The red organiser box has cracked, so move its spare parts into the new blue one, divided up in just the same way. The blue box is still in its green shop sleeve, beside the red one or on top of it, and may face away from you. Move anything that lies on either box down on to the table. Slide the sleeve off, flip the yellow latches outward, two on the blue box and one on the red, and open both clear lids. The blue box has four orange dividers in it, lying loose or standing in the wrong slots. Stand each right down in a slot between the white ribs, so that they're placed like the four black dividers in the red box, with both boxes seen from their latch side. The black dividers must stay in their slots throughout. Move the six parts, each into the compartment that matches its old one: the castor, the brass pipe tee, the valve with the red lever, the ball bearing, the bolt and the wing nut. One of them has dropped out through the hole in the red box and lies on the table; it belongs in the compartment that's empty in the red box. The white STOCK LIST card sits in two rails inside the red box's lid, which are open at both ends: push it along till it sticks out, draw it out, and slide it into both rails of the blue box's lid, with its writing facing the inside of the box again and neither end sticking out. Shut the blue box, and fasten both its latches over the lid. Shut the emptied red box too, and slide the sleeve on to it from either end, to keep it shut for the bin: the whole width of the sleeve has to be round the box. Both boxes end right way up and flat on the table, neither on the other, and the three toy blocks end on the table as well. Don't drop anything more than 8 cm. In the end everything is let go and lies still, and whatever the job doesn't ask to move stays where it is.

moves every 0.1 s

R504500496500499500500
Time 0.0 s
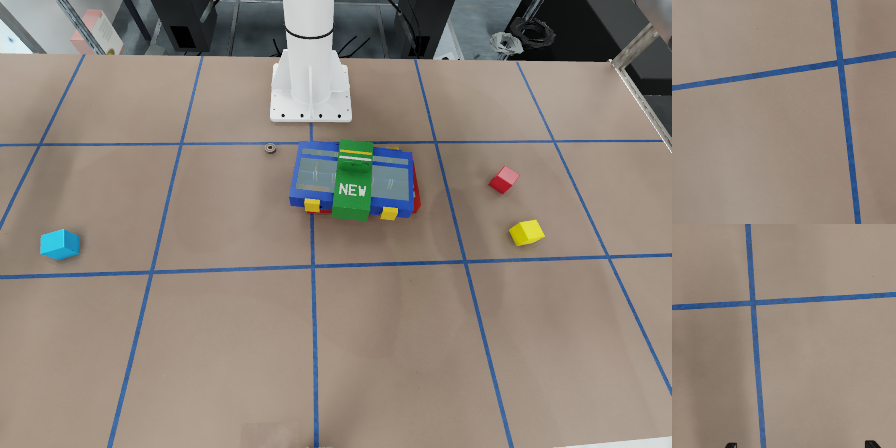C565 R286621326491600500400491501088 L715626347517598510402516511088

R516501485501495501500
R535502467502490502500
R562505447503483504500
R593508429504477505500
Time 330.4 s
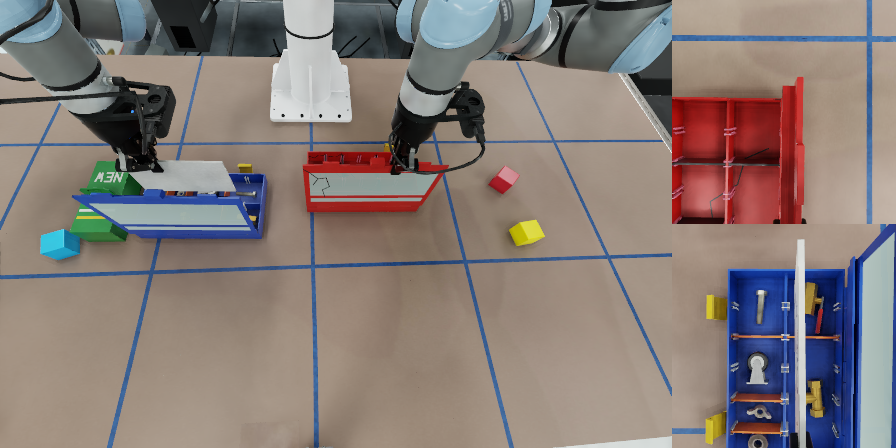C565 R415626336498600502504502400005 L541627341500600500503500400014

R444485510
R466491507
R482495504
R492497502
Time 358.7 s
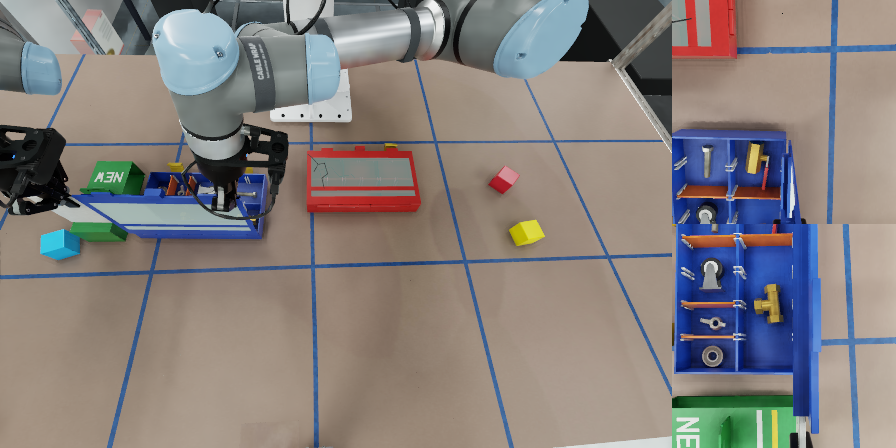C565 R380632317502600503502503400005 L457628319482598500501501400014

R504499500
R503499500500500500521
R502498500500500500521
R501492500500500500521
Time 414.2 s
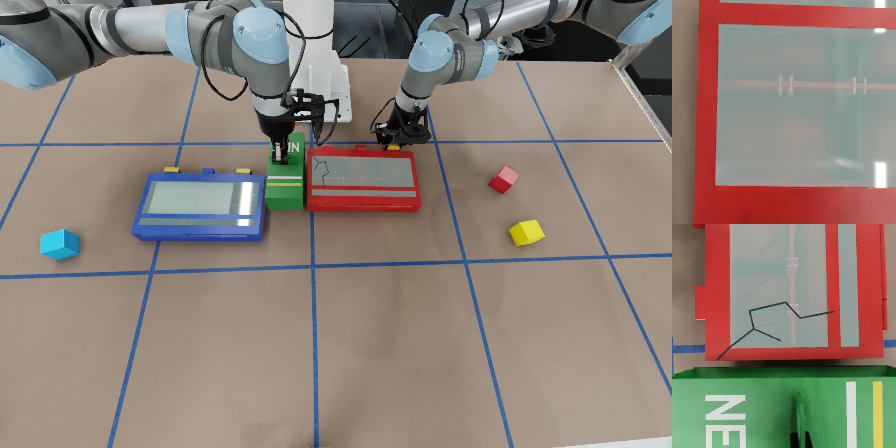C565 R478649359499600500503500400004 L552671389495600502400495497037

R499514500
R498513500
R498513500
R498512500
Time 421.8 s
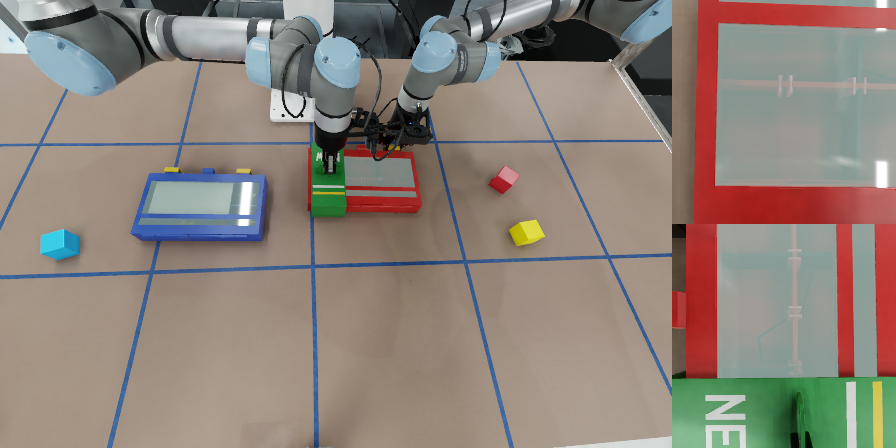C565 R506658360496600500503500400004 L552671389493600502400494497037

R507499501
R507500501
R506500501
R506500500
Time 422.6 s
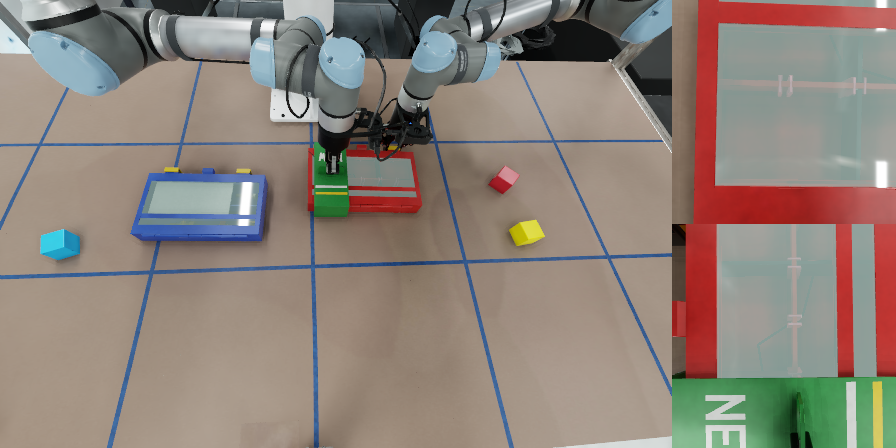C565 R507658360496600500503500400004 L552671389493600502400494497037

R503499501
R503500501
R502500501
R502500500
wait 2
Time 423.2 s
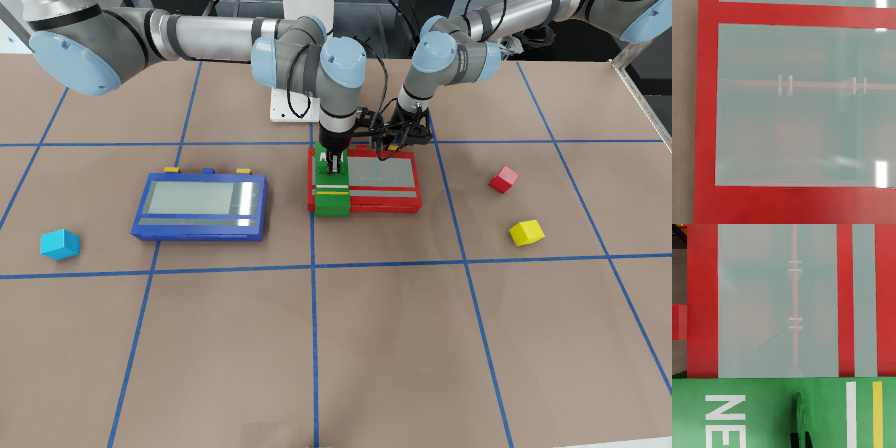C565 R508658360497600500503500400004 L552671389493600502400494497037

R500501500 L500500500500500498490
R499503500 L499500500500500496490
R498505500500500498497 L499500500500500494490
R497506500 L499500501500500493490
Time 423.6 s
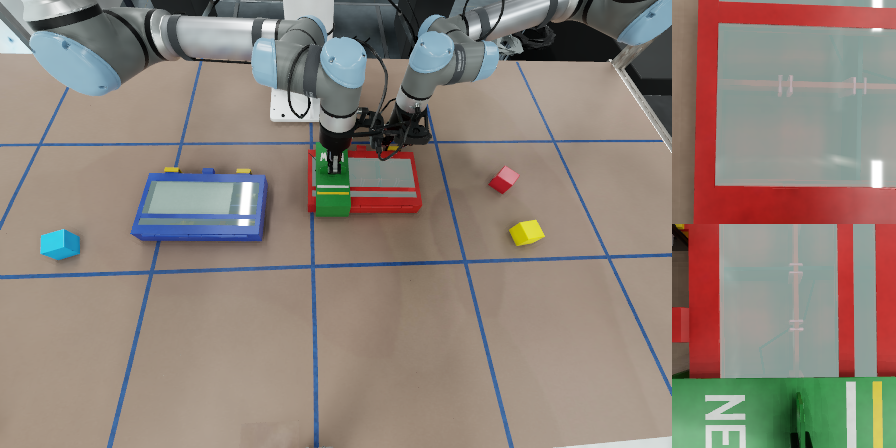C565 R508659360497600500503500400004 L552671389496600502400496496037

R497506500 L499500501500500495490
R497504500 L499500501500500496490
R498502500500500499537 L499500501500500498516
R498500501500500499537 L499499501500500499516
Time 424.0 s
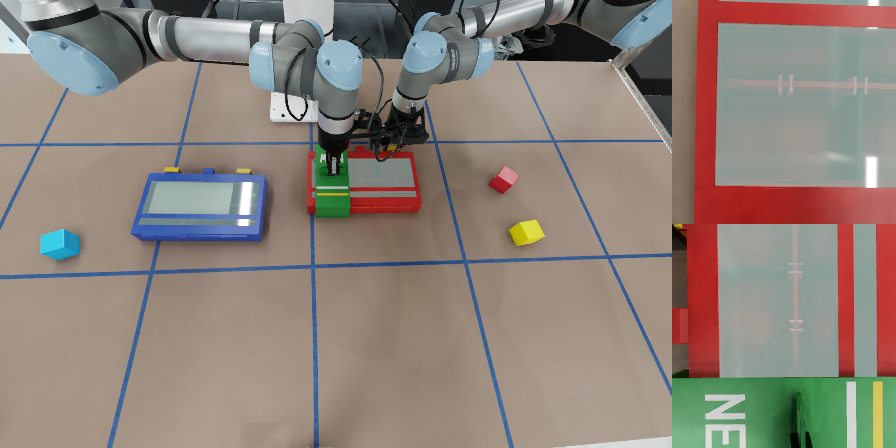C565 R508660360499600500503500400004 L552671389500600502400500496037

R498500501500500499537 L499499501500500500516
R498500501501500499537 L500499501500500500516
R498494500501500500540 L500495502500500500516
R498488500500500500540 L500492503
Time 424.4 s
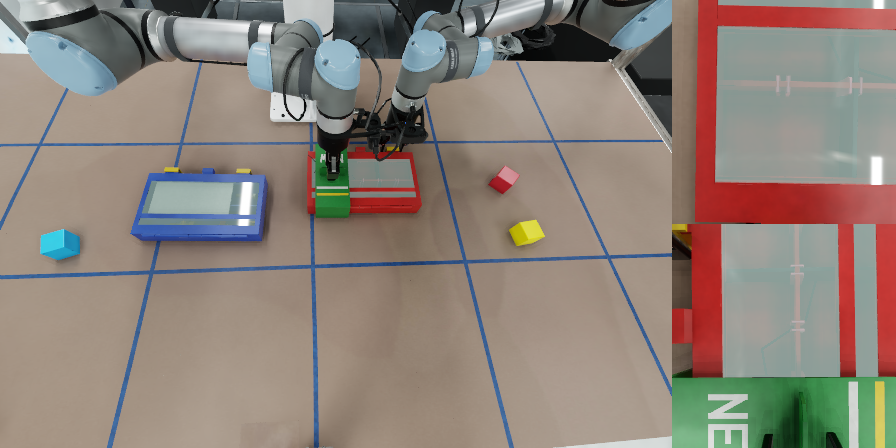C565 R508659360499600500503500400041 L552671389500600502400500496053

R498482499500500500540 L501488503
R498478498500500500540 L501486504
R499476499500500500536 L501485504
R500475499500500500520 L501485504
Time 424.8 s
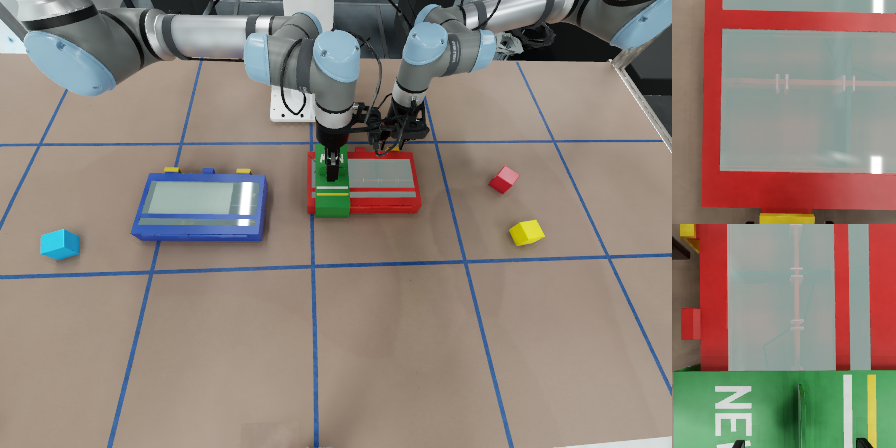C565 R507655360499600501503501400080 L551667390500600502400500496053

R501474499500500500510 L501484504
R501474499500500500507 L501484504
R500473499 L502484504
R500474499 L502484504
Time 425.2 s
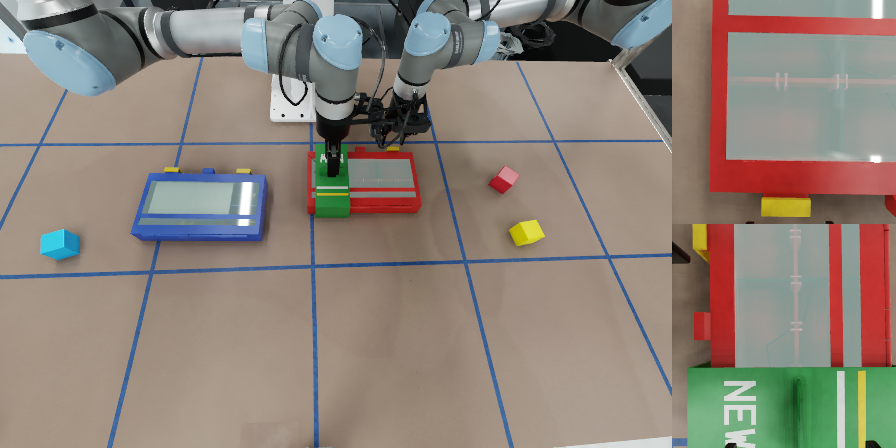C565 R507649360499600501504501400088 L551663391500600502400500496053

R500479499 L502485504500500500535
R500485498 L501487504500500500535
R500491498 L501488504500500500535
R500495498 L501490504500500500535
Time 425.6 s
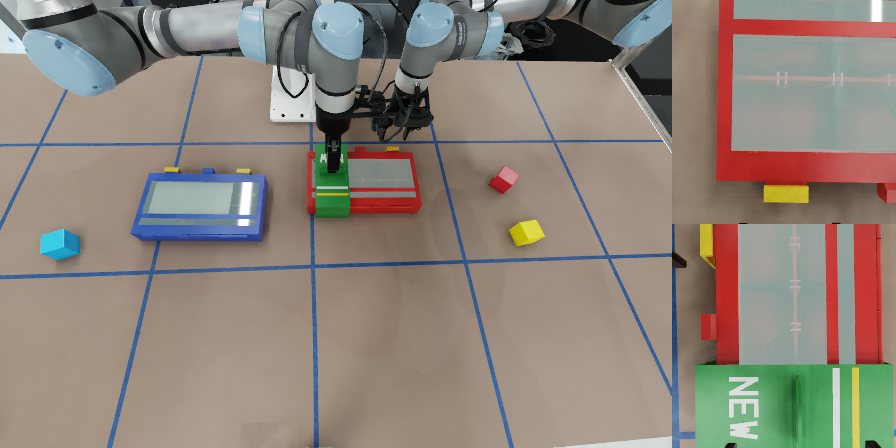C565 R507646360500600501504501400088 L551660392500600502400500496070

R500497499 L501491504500500500526
R501497499 L501492503500500500510
R501498499 L501492503
L501493502
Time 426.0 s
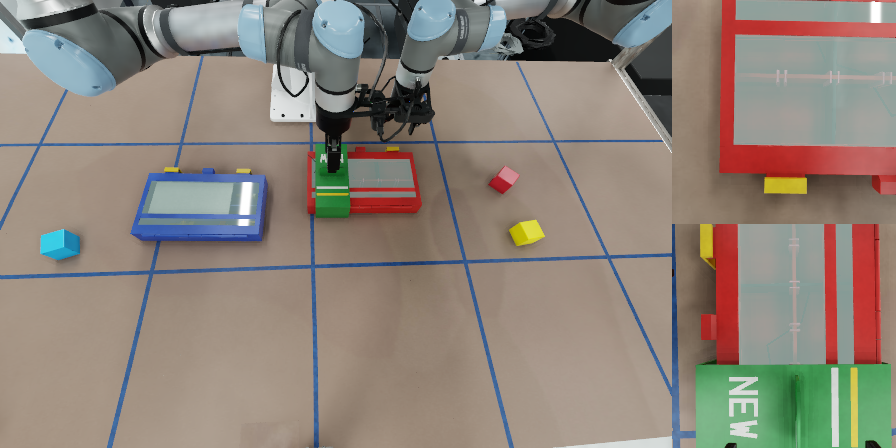C565 R507645360499600501504501400088 L551658393500600502400500497087

L501494502
L502495502
L502495502
L502496502
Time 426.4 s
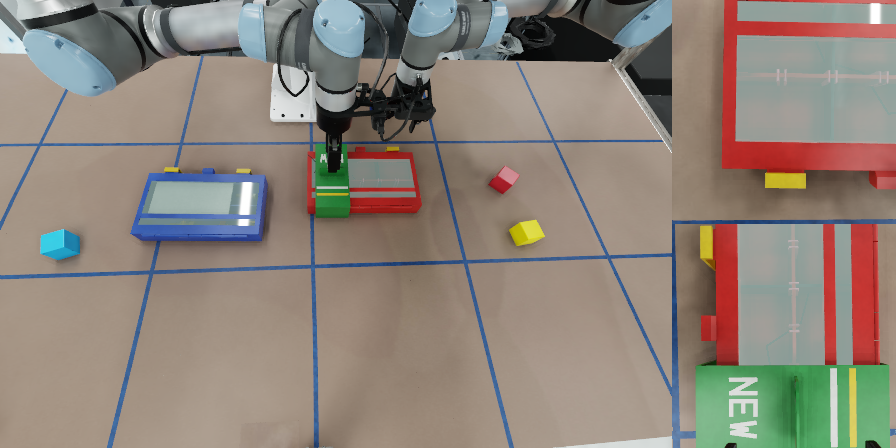C565 R508645360500600501504501400088 L551656393500600502400500497088

L501496502
L501497501
L501497501
L501497501
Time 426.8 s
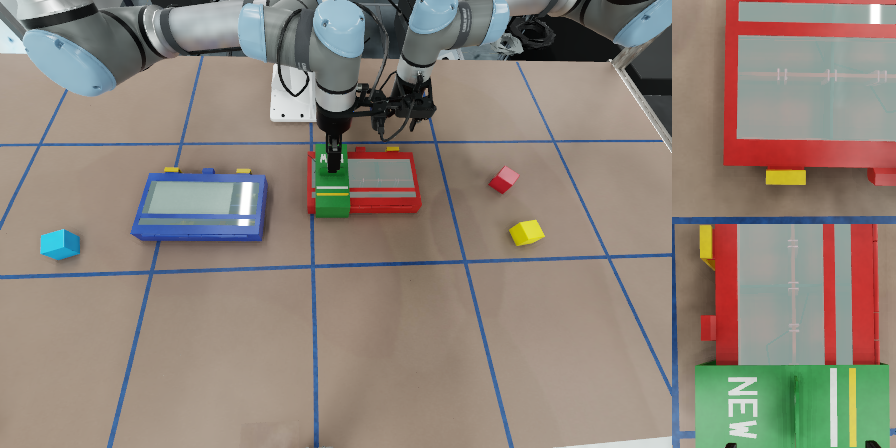C565 R508645360499600501503501400088 L551655394500600502400500497088

L501497501
L501497501
L501497501
L501497501
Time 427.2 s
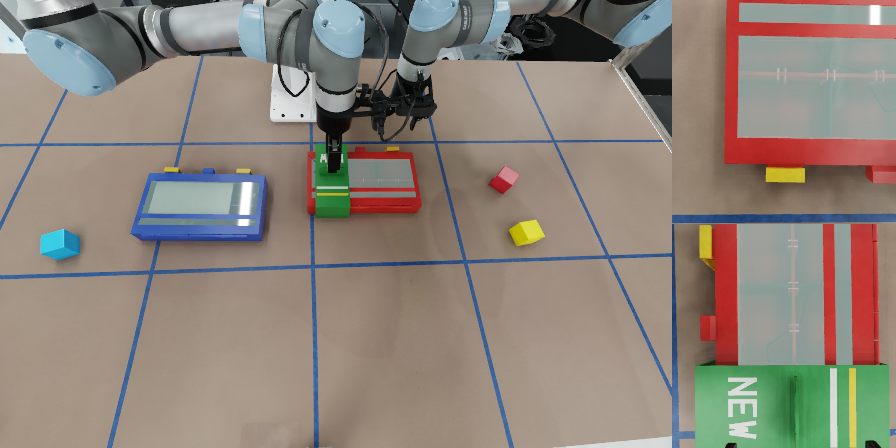C565 R508645360500600501504501400088 L551654394500600502400500497088

L501497502
L501498501
L502498501
hold
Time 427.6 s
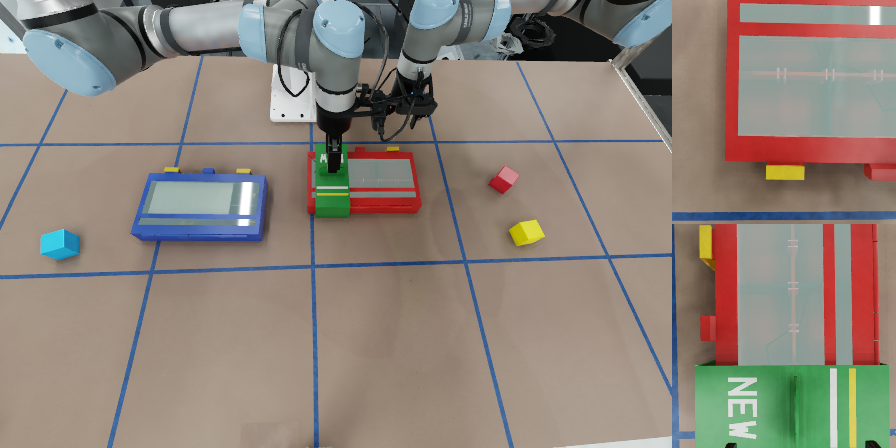C565 R508645360500600501504501400088 L551654394500600502400500497088

hold
hold
hold
hold
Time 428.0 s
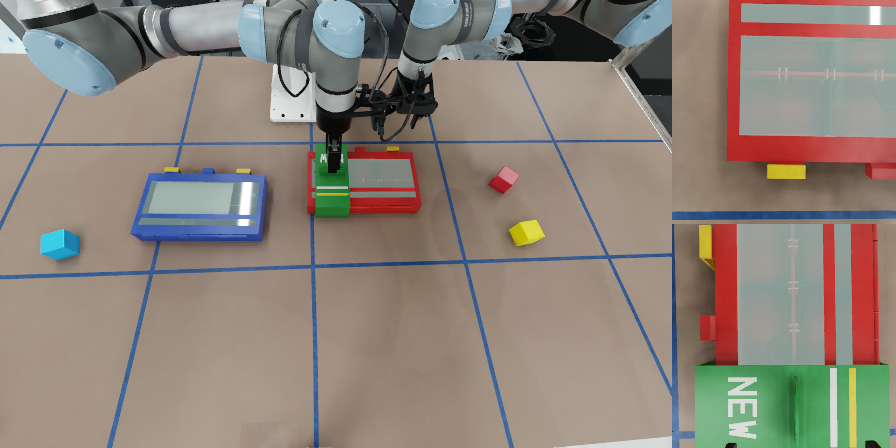C565 R508645360499600501504501400088 L552653394500600502400500497088

hold
hold
hold
hold
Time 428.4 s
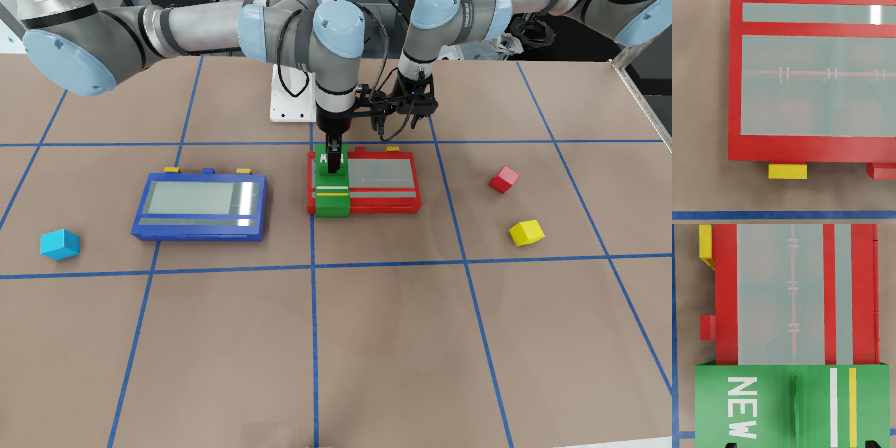C565 R508645360499600501504501400088 L552653394500600502400500497088

hold
hold
hold
hold
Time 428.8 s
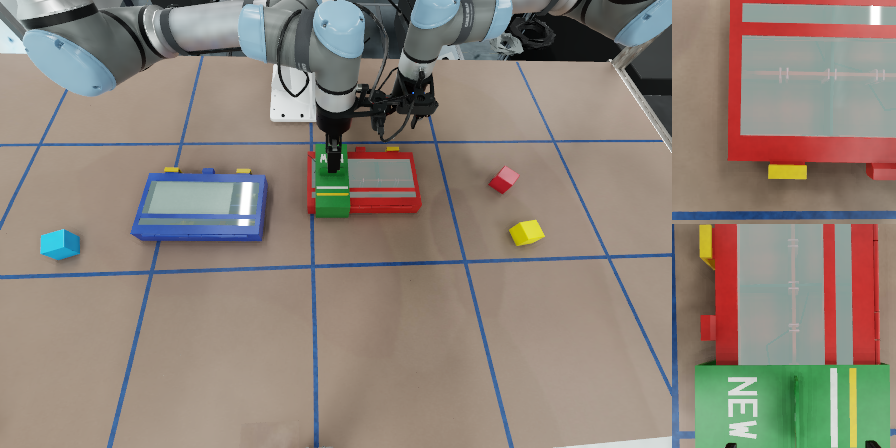C565 R508645360499600501504501400088 L552653394500600502400500496088

done
